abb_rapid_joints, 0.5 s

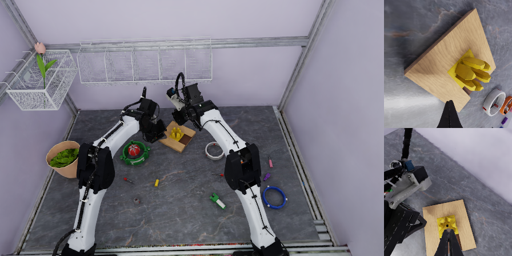R joints 25 135 132 -41 -14 -15, 551 0 174, 52 52 -68, 71 -70 1, 4. L joints -21 139 124 -50 17 -44, 515 59 63, 26 -42 -87, 28 -83 49, 0. Camera -106 -60 888, 63 -1 -78, -2 -100 -1
T_ROB_R: MoveAbsJ [25.4,135.4,132.3,-41.0,-14.2,-15.1], vmax, fine, tool0;
T_ROB_R: g_MoveTo 3.6;
T_ROB_L: MoveAbsJ [-20.9,138.9,123.7,-50.2,17.2,-43.8], vmax, fine, tool0;
T_ROB_L: g_MoveTo 0.0;

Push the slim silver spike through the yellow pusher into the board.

T_ROB_R: MoveAbsJ [26.1,138.6,129.2,-36.8,-12.5,-13.8], vmax, fine, tool0;
T_ROB_R: g_MoveTo 0.0;
T_ROB_L: MoveAbsJ [-20.6,140.4,124.7,-50.7,17.8,-43.4], vmax, fine, tool0;
